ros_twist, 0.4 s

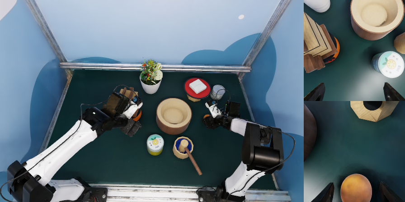R 408 -308 24, 56 32 -77, 50 -87 0, 69. L 283 101 200, 42 -35 -84, -65 -76 0, 86. Camera -80 7 901, 56 1 -83, 3 -100 1

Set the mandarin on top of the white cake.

right_twist: {linear: {x: 0.000, y: 0.003, z: 0.007}, angular: {x: 0.00, y: 0.00, z: 0.00}}
right_gripper: {position: 0.029}
left_twist: {linear: {x: 0.000, y: 0.000, z: 0.000}, angular: {x: 0.00, y: 0.00, z: 0.00}}
left_gripper: {position: 0.086}
